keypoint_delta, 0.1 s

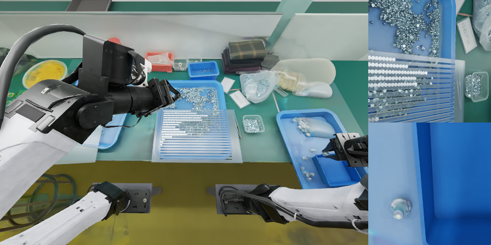R 510 491 100, 7 100 3, 1 3 -100, 14. L -47 334 226, 55 68 48, 77 -64 3, 61. Camera 559, 0 91 41, 100 0 0

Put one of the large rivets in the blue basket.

R530500489497502485497501513 L500500500503497500496503500
